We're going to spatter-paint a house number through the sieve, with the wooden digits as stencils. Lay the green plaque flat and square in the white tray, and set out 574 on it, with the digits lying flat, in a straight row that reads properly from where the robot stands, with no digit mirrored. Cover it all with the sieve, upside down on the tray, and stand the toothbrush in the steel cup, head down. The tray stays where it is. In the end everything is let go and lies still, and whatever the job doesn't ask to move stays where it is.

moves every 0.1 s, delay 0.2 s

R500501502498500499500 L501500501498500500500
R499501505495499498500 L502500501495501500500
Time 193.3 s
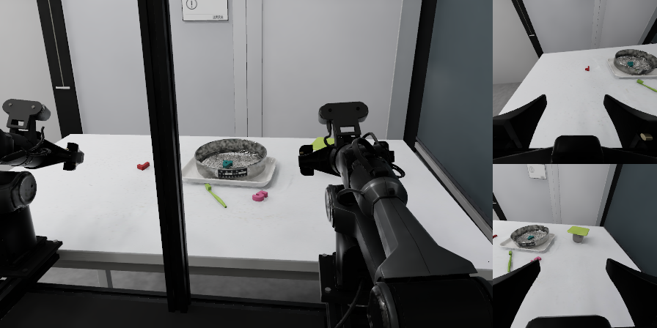C520 R545563438508530595600493493104 L398568457508539592599508488105

R498503514490497494494 L505501504489502500500
R497501522487495490494 L508499507484503499500
R495498533488492486489 L512499511481504499492
R495497541490489483492 L514500513479504499492
R495495532495491487495 L511500510486503499495
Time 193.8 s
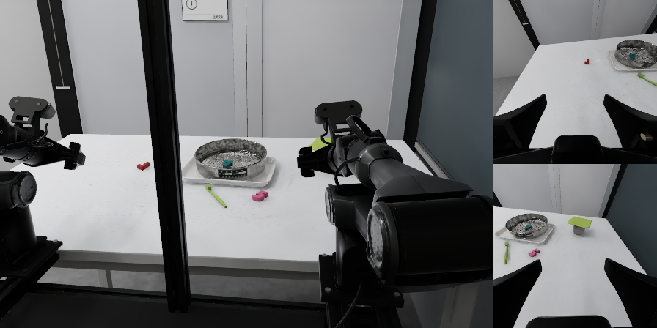C520 R544567442508544589599488497097 L399570458508552585599508486103

R495497534498490487490 L513500512487502499494
R495501538498489486491 L514501514486503499494
R495501537499490486495 L513501514486502499500
R495500540501489485491 L516501518486503500491
R496503542503489484491 L520503522484503500492
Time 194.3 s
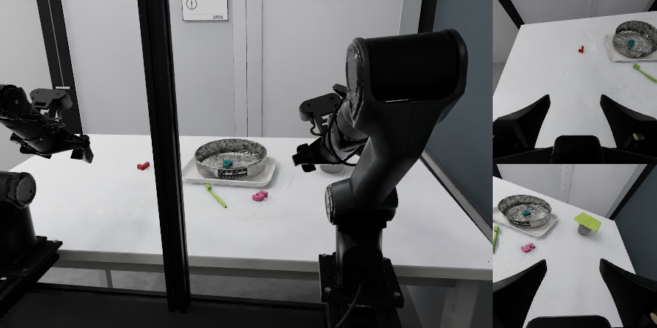C520 R543569455506553585595471512083 L403571462512570570598504480092

R496503538503491487495 L520502521486502500500
R497501538505491486492 L522502525487502501489
R498500539506492486492 L525504528486501501489
R498499537507493486500 L525504529487501502495
R499498535507494485495 L527504531489500501489
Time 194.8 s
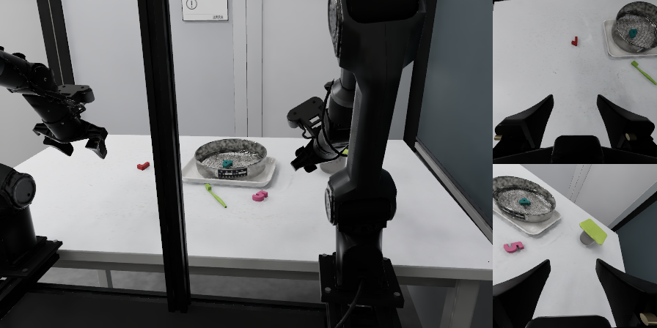C520 R542573469505553585585453524069 L410572471513583554597500476076

R501499532507495485495 L528505532490500502490
R502499531507496484500 L529505533492500502494
R504499529507497484500 L530505534493500501489
R504498528507498483500 L530505533494499501490
R505498526507499483500 L530504533495499501495
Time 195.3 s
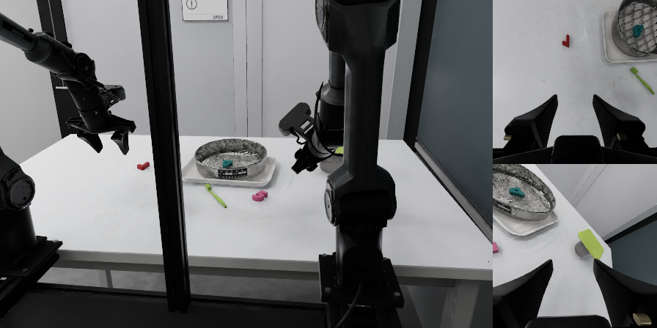C520 R541575481507546588571435528063 L421575484511591540597499475061

R506498524507500483500 L531504533497498501491
R507498522506500483500 L531504533498498501491
R507498521506501483500 L531504532498497501495
R507498519505501483500 L532504532499497501500
R507498518505502483500 L533504531
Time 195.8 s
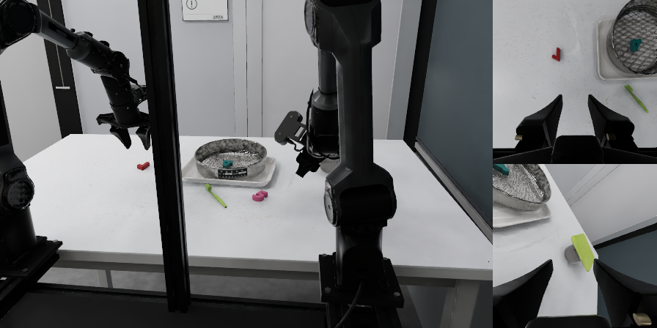C520 R544576491516537592552418524063 L434578499508593534597500477045

R508498517505503483500 L533504531500497500500
R508498515504503483500 L533504530501497500500
R509498514503504483500 L534504530502496500500
R508498513503504483500 L534504529502496499500
R505497509503503488500 L524502519501497499500
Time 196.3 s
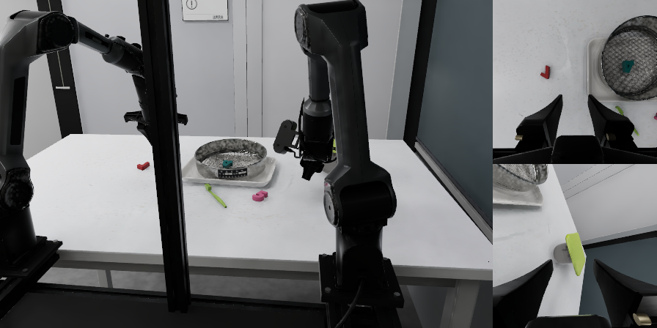C520 R546577496525530592534408520063 L445580511507593535598500480045

R505497508502502490500 L521502516502497499500
R505497507502502491500 L520501514502497500500
R504498507502503490500 L521501515502497500500
R504498506502503491500 L519501513502498500500
R503497505502502493500 L516501511
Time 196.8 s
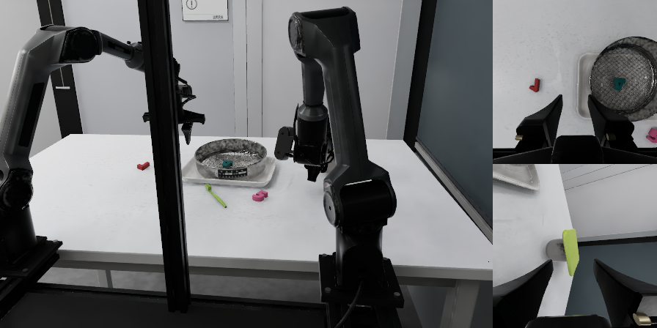C520 R549578499532524592519404518063 L454582520506593538599500485045

R503497505502502494500 L514500509502498499500
R502497505502501495500 L512500507
R501497504502501495500 L511500506
R501497504501501496500 L510500505
R501497504501501496500 L510499505501499500500
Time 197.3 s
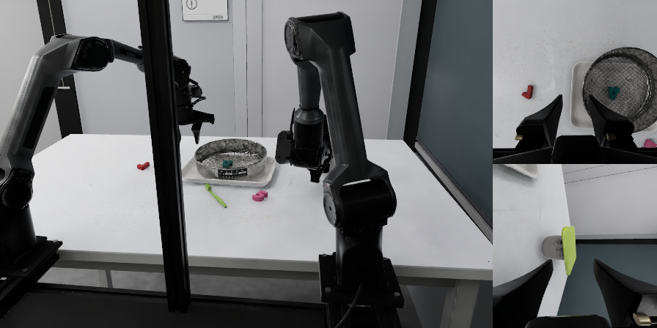C520 R550578500537520591510402518063 L460583524505592540599500487045

R501498504501501496500 L510499505
R501499503501501497500 L508499503
R500498503 L505499501
R500497503 L504499500
R499497503 L503498500
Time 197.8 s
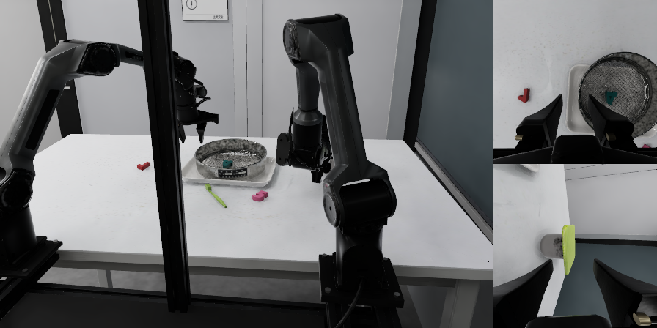C520 R551578500538519590507402518063 L462583526505592540599500487045

R499497502 L503498500
R499498502 L503498500
L503499500
L502499500
hold
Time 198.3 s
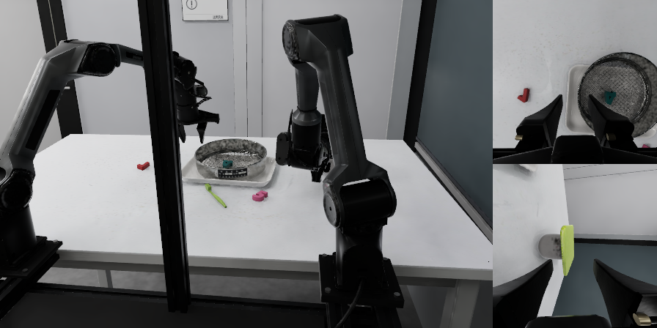C520 R551578501539518590506402517063 L462583526505591540599500488045

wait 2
R502501502 L501503501
R504502505 L502507502
R508504511 L504515503
R512506515500499500500 L506520504
R510506514 L506518505
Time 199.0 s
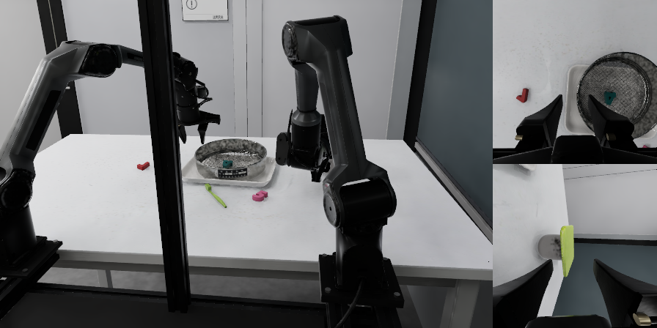C520 R551578502539518590506402517063 L462584526504592540599501488045

R508505513 L505516504
R506504512 L504514503
R505504511 L503513502
R504505509 L502513501
R504505508 L502512501
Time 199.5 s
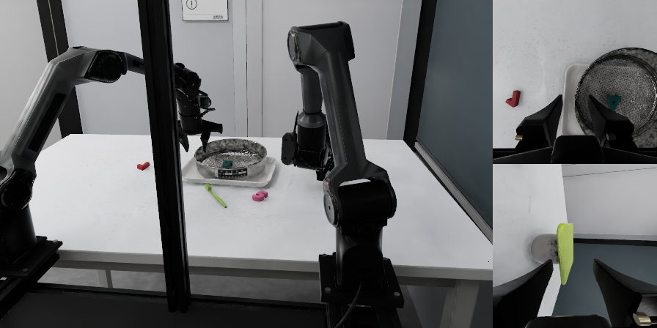C520 R555579507539516591505401516063 L464591527504592540599501488045

R503505506 L501510500
R504505506 L501510500
R504504507 L501510500
R503504506 L501509500
R502503503 L501507500
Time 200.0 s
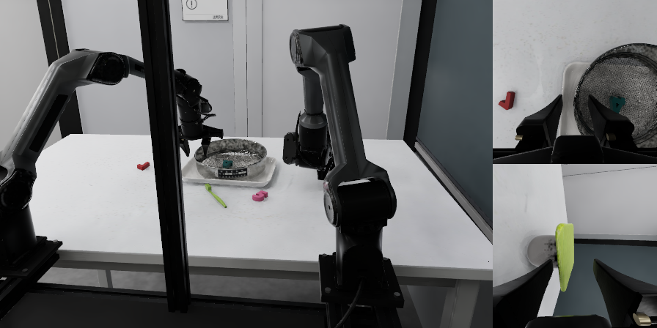C520 R556580511539516591506401515063 L464595527504591540599501488045

R501503501 L501504500
R501503501 L501503500
R501503501 L501502499
R501503500499499501460 L501502499501500500460
R501502500499499501460 L501502500501500500460
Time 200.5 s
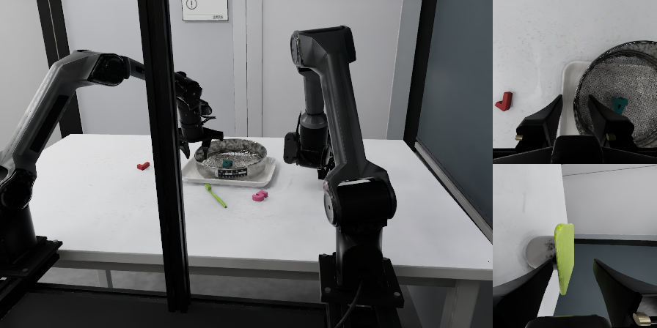C520 R556581511539517591506401516063 L464596527504592540599501488045

R501501500499500501460 L501501500501500500469
R500501499500500501471 L500500500500500500490
R500500500500500500484 L500500500500500500495
R500499500501500500493 L500500500500500500495
R500499500501500500493 L500500500500500500495
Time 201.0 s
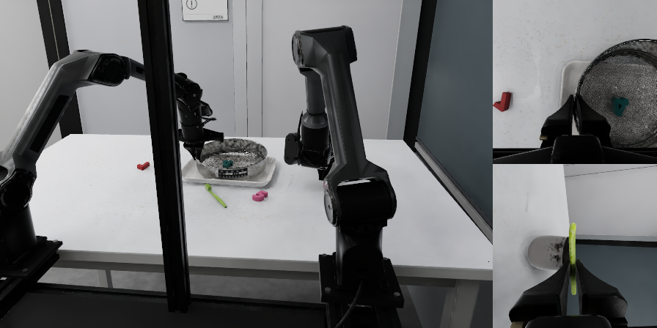C520 R557582511538518591506402517008 L464596527504591541599501488006

R500499500500500500493
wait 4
R500493500 L500496500
R500486500 L500492500
R494477502501497503493 L499480500
R489470503503494506493 L499470500
R480474505503490511493 L494464496
R474481505503486515493 L490460494
R470488503501484517493 L481464489501500497495
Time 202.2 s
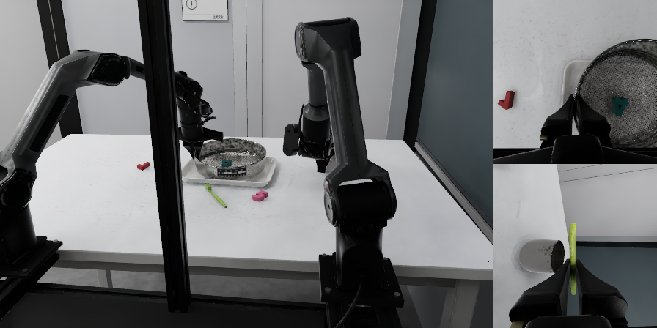C520 R554574513532518593511402516008 L463594526501592539599504487006

R469491501500484518493 L472473484501500497495
R477493500500489513493 L475482489501499497495
R476492499499489512493 L474486490501499496495
R474491498498488513493 L473486488502499496495
R478491497498490511493 L478485490503500496495
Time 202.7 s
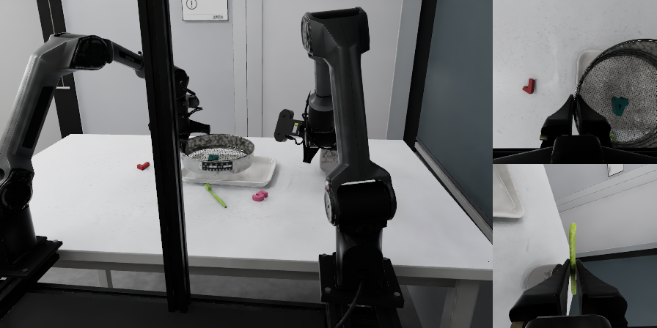C520 R543571514510522597528406519008 L453589519501593536599505487006

R475491496497489512493 L475485489503499496495
R472489495496488512493 L472486488503499496495
R477490496496490510493 L477486491502499496495
R473488494494488510493 L474487490502499496495
R469485493493487510493 L472487488502500496495
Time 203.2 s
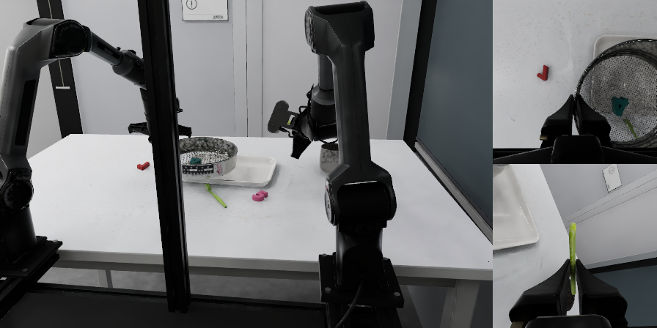C520 R534569513493528596538412528008 L442588512501594535599504486006

R474485494494490509493 L477487490503500497495
R470484492492490506493 L475488490503500497495
R466484490489490503493 L473488488503499497495
R467485490490491502493 L476488491502499497495
R465487492490494496493 L473489489502499497495
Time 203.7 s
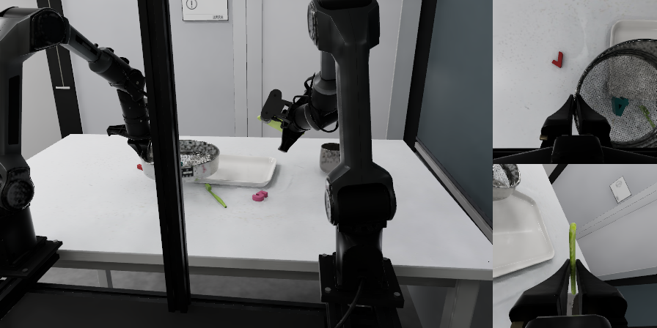C520 R523566509475536590543421544008 L431588505502594534599503486006

R464488494489498492493 L471490487502499497495
R471489496491500492493 L476490489502499497495
R472494499492504489493 L474490489502499497495
R472500501493506487493 L471490488502499497495
R477501502495506488493 L475490490503499498495
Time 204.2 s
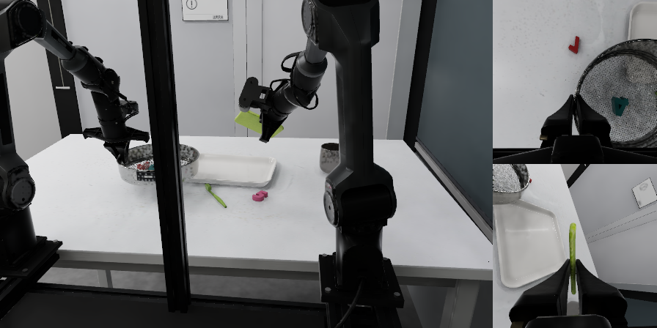C520 R509563506472551581534426558008 L419587497502595532599503486006

R477511502494507488493 L473492488502499498495
R477520502492509487493 L471492487502499498495
R481519501493509488493 L475492490502499498495
R481523502496509486493 L479498491503500498495
R480527503497510485493 L481505493503499498495
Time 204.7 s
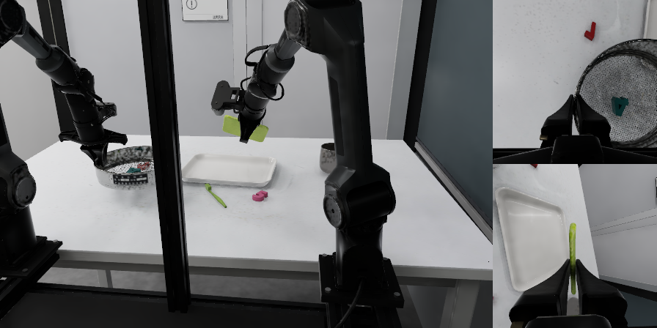C520 R499566507488562577524426563008 L407587490503595531599502486006

R484522503499508487493 L485505496503499498495
R483523506504508486493 L492513500503499498495
R483521509508509487493 L497519503503499498495
R487515508509507489493 L499517505503498498495
R489514507509505492493 L499516504
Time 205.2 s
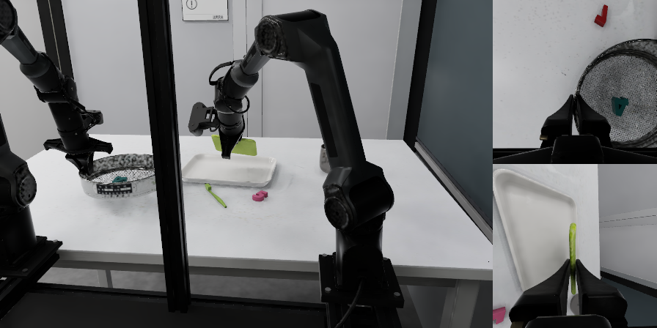C520 R489579508509564577515423562008 L401592486504595532599501484006

R491511507510504494493 L499512505
R492510507510503496493 L499511505
R494509505507502497493 L499507505
R497507503505502498493 L499504504
R500505503504502499493 L499501504
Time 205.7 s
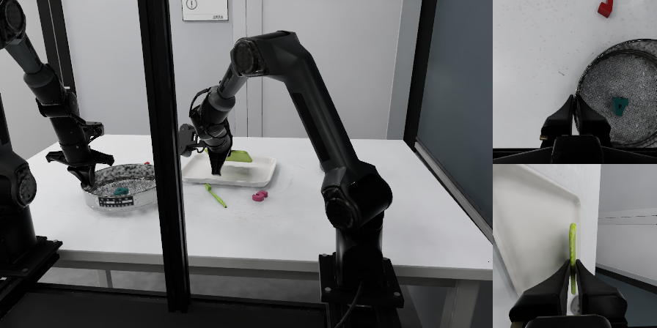C520 R485586510516556581511417555008 L401598486504595532599501484006

R500504502503502499493 L499501504
R500503502503501499493 L499501504
R501501501503501499493 L499500503
R501501501503501499493 L499500503
R501503500502502498493 L499500502
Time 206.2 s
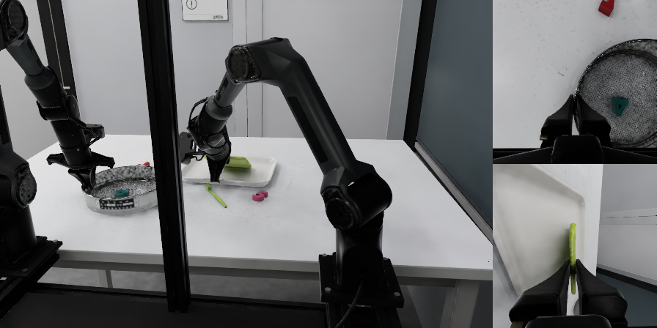C520 R485590510516555582511416553008 L401599486505594533599501484006

R502503500 L499500502
R502502499 L498500502
R502502499 L499500502
R502502499
R502501499
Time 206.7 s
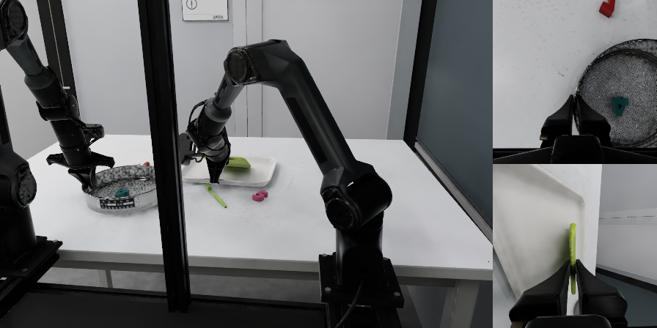C520 R484590511517553583511415552008 L401599486505594533599500486006

R502501499
R502501500
hold
hold
hold
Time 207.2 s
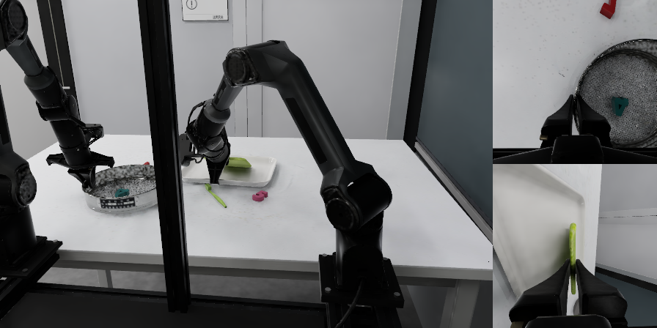C520 R484591511518552583510415551008 L401599487505594533599500486006

hold
hold
R500502499499500501509 L500500501500500500530
R500503498498500501500 L500500501500500500530
R500506497495500501514 L500493500500500500521
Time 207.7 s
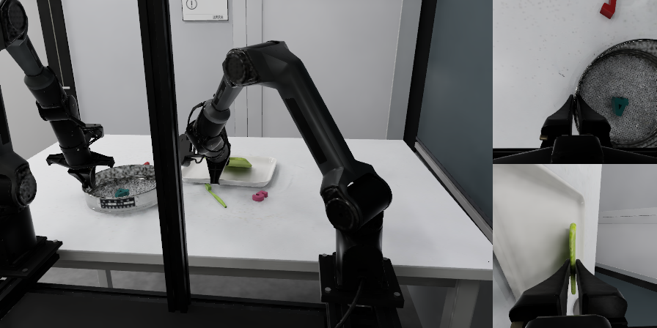C520 R485591511518552583510415551008 L401599487505594533599500486013

R499509496492499502512 L501486500
R498511497490499503516 L501472498499499499500
R497509500490499503510 L501461496498498499500
R497509501491499504511 L503463493497494497500
R498510501491498504506 L505471491496490495500
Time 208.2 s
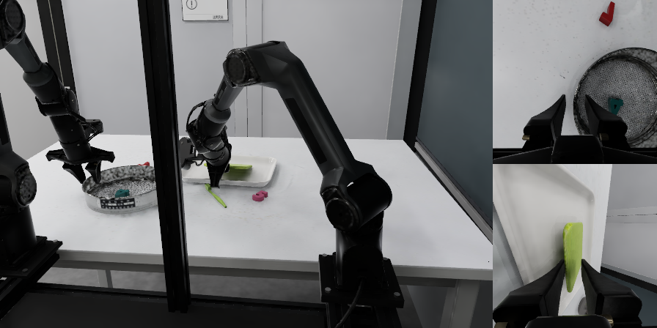C520 R485595509518561577512421559029 L401593488506594534599498489034

R497509499492498503500 L507481490494486493506
R496507497494498503500 L509487490493484491506
R495494495497499502500 L511489491492483491507
R495483494 L512490491492483490500
R496472491499502504500 L513491491491483490505
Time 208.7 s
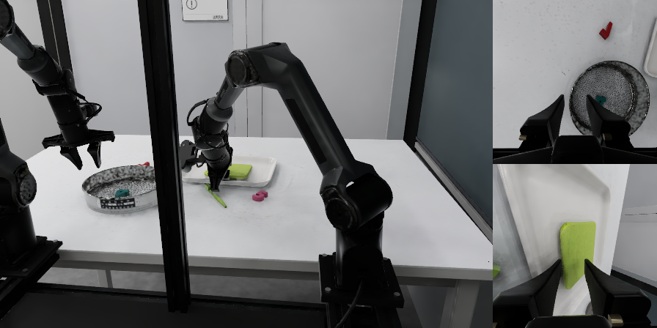C520 R485599507517568571513427567034 L403586486508595530599490506040

R498462489499504506500 L514493490491484490500
R502467484498510509500 L515496490489484490500
R504477480496514511500 L515499490488485490500
R505488477494517512500 L516501489487485491505
R505493474492517513500 L515503489486485491505
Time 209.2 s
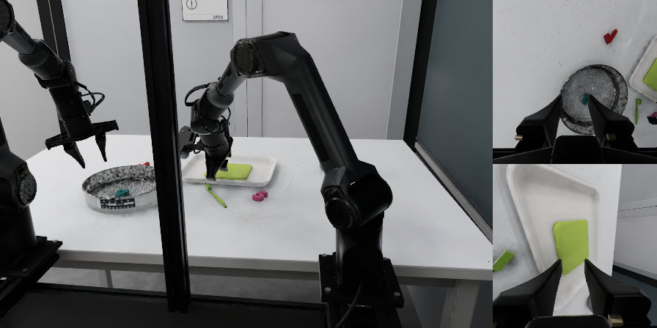C520 R485590503518572566526431568034 L407583485515596522591478534046

R504495473491518513500 L515504489485485491505
R503496472491518514500 L516505489484486491500
R502498472490517513500 L515506490484487492500
R501499472489517514500 L515507490483487492500
R500501472487516513500 L514508489483487492500
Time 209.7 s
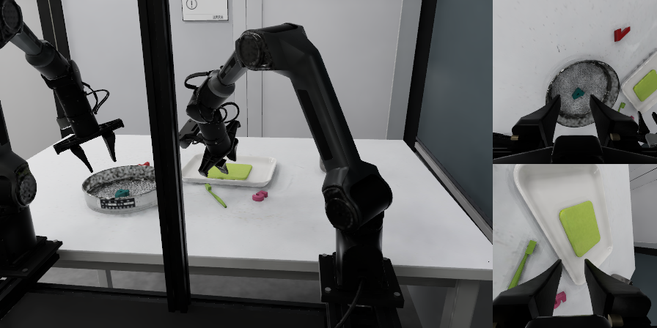C520 R487590493522582552551445566034 L412585483522597511580476555052

R500502473487516513500 L515508489482487492500
R498503473486515513500 L514509490482488493500
R496502474486514513500 L514509490482488493500
R495502476486513513500 L513508490482489493500
R495502479487511511500 L512507490483490493500
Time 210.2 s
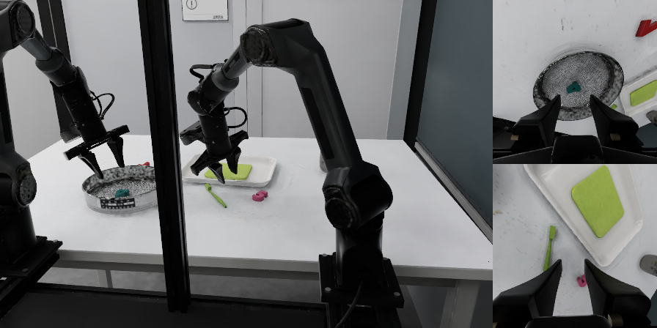C520 R487593482517594530574467559034 L417589482531595496566482573052

R495500484490509510500 L510505492486492495500
R495499488492507508500 L509503492488494496500
R495499491493505507500 L507502492490495496500
R496499493494504506500 L507501492491496496500
R496499494495504506500 L506501492491496497500
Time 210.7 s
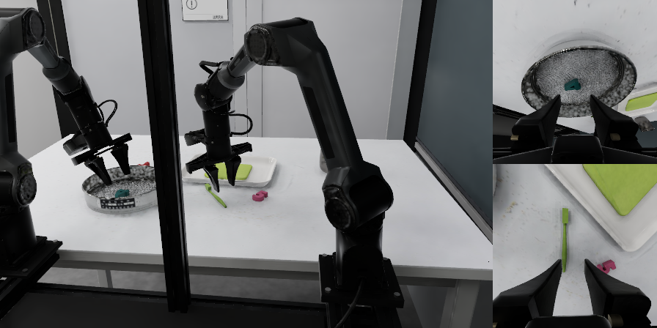C520 R485595473509599511585487551034 L421593481538591485554491584052

R496499496496503505500 L506501493492497497500
R497500496496503505500 L506500493492497497500
R497500495496503505500 L506500493492497497500
R498500498498502503500 L504499493493499498500
L503498493495500498500
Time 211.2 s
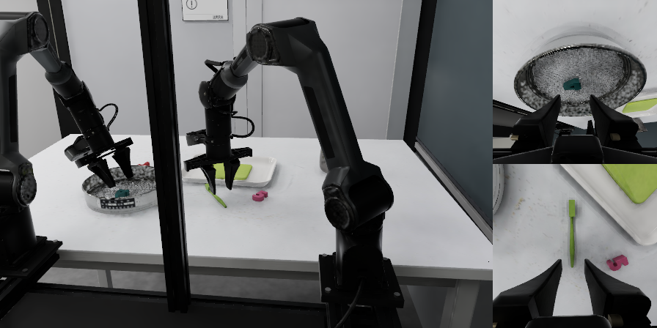C520 R484596470502600502588497547034 L423595481542588480548497588052

L502497493496501498500
R501499502 L502496493497501499500
R501499502 L502496493497501499500
R501499502 L502497493497501499500
R501499502 L502497494
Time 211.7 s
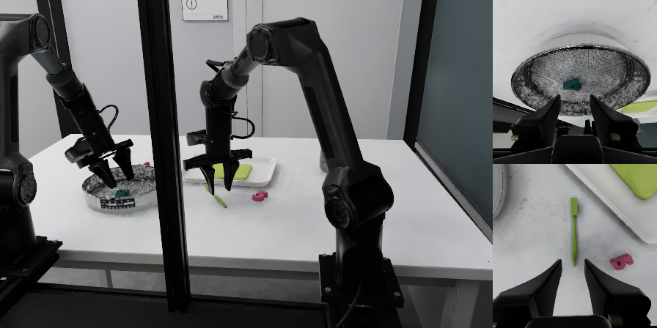C520 R483596469501600501589499545034 L423595480544587478546499589052

L501498497
L501498498
hold
hold
hold
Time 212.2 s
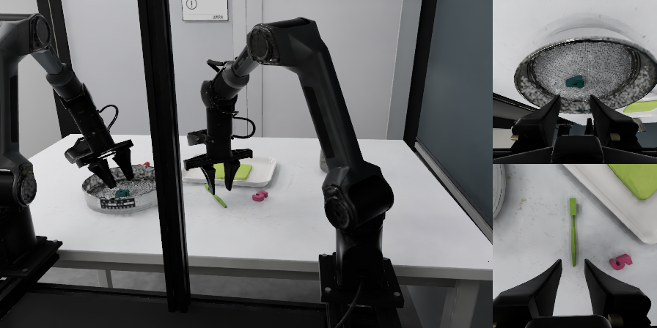C520 R484596469501600501589499545034 L423594479544586476547501588052

R500502500 L500502500
R500504500 L500504500
R500510500500500500494 L500509500
R500514501500500500494 L500514500
R499515502 L500515500
R499514502 L499516499
R498513502 L499515499
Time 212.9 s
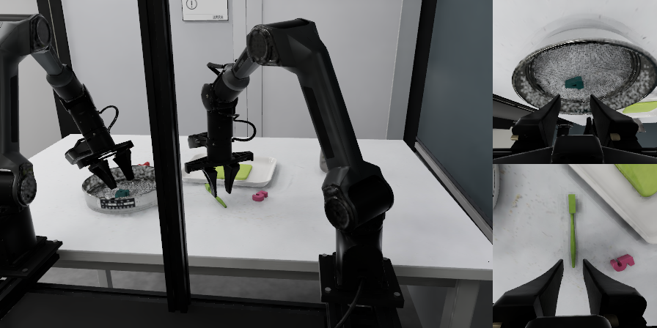C520 R484598469501600500589499545029 L424596479544586476546501589052

R498512502 L499515498
R498512501 L500515498
R498510501 L500512498
R498509501 L499511499
R498509501 L499511498
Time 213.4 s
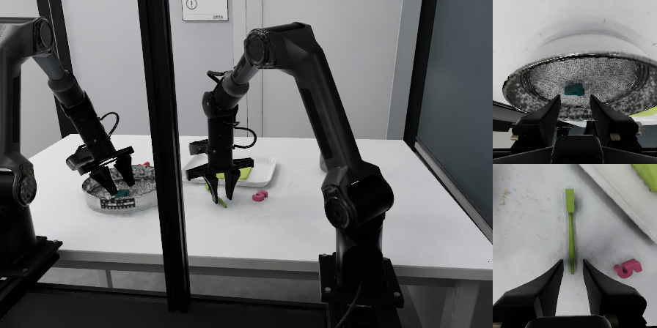C520 R485602469502600500589498545029 L424599479545586476546501589052

R498507500 L499510498
R498505500 L499508498
R498503500 L500507498
R497503500 L500506498
R497503500 L499506498
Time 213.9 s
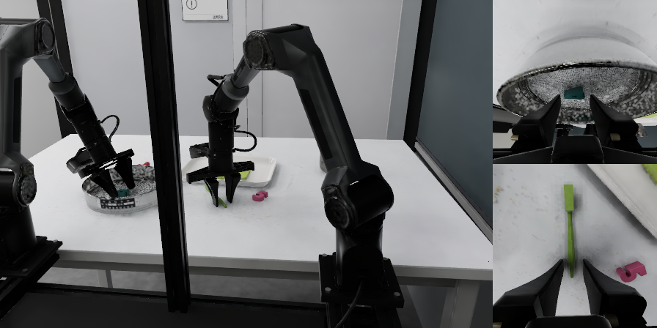C520 R485604469502600500589498545029 L424601479545586476546500589052

R497503500 L499506498
R498503500 L500505498
R498502500 L500503499
R498502500
R498502500
R498502500
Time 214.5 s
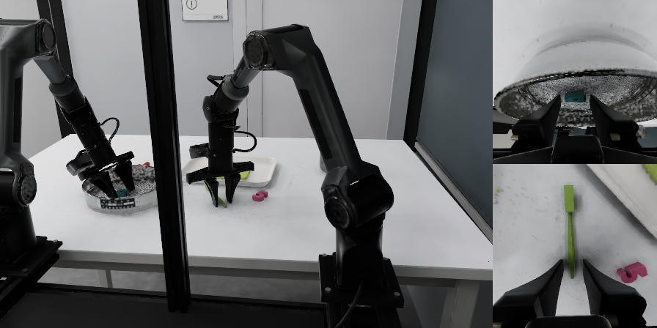C520 R484604470501600500589499545029 L423602479544586476546501589052

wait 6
R499501500500499501471 L500500500500500500460
R499501500500499501471 L500500500500500500460
R501501500499499500485 L500500500500500500461
R502501499499500499492 L500500500500500500465
R501501499499501499492 L500500500500500500465
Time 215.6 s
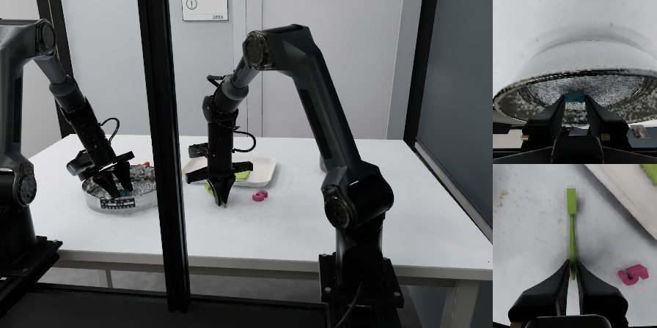C520 R484604470500600501589499546009 L423602479544586476546501589036

R501501499499501500492 L500500500500500500465
R502494499
R502487499500500499492
R508475503502497498492
R514462508505493496492
R512464510505494497492
R519463517509490495492
R525464521511487493492
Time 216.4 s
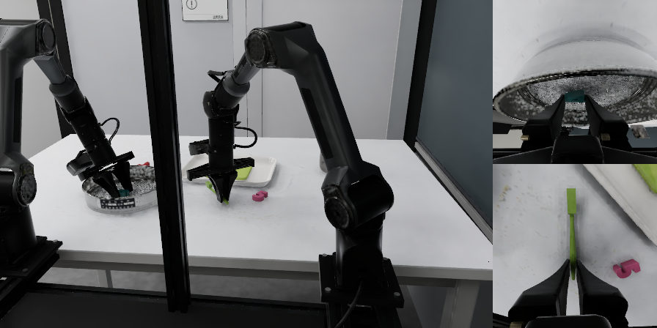C520 R486599470503600501587497550009 L423602479544586476546501589036

R524469519510488493492
R527467520511487492492
R530466521511486490492
R526470517510488491492
R529469518509488490492
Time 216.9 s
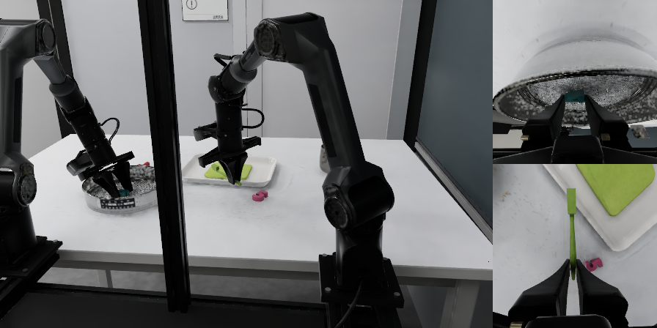C520 R493591476509599512578486561009 L423602479544586476546501589036

R532467519510487488492
R528471516508489490492
R530469518509489488492
R533468519509488486492
R528471516508490488492
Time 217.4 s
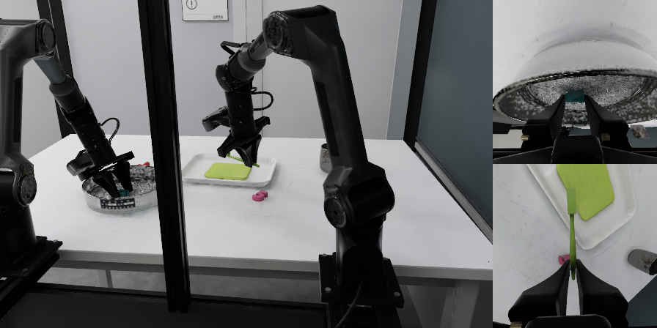C520 R503583483519595524563470572009 L423602479544586476546501589036

R530470518507490486492
R533468520507489484492
R527471516507491487492
R530469518507490486492
R532467520507489484492
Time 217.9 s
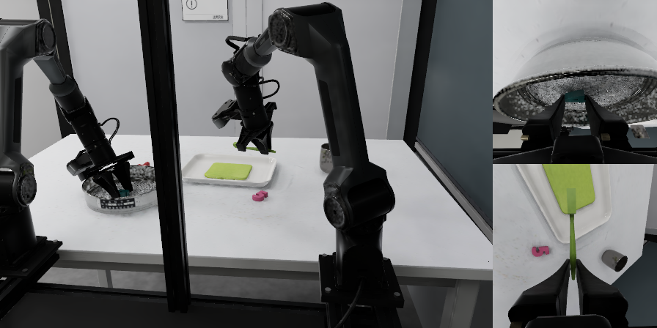C520 R512577488529590533546457578009 L423602479544586476546501589036

R538466523506488480492
R540465524505488478492
R539466524504489477492
R539469524503489476492
R539473523501490476492
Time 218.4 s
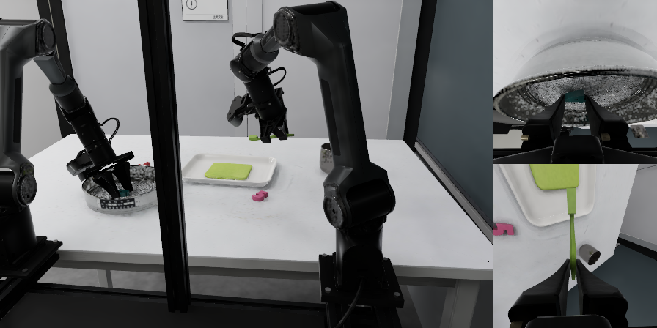C520 R525569497543579544518445581009 L423602479544586476546501589036

R539475522500491475492
R538476521499492475492
R537476520498492475492
R536477520497492475492
R536478520496493475492
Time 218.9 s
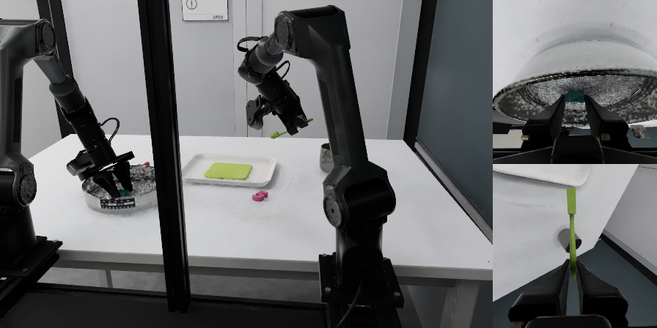C520 R537565504557566548491446584009 L423602479544586476546501589036

R535479519496493475492
R534479519495494476492
R533480518495494476492
R533480518494495475492
R531480517494495476492
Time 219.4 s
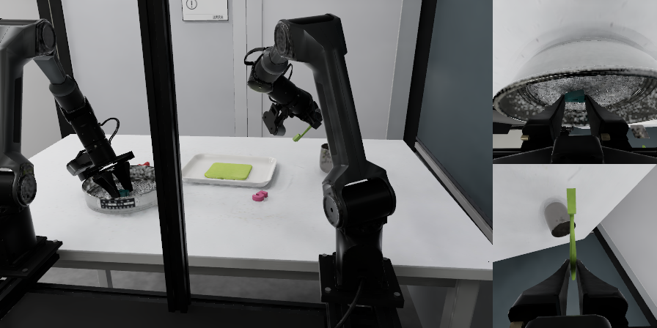C520 R550562513570550551464463586009 L423602479544586476546501589036

R528480515495496478492
R524481512497497482492
R520481510498498485492
R517481509499498487492
R515481507499499489492
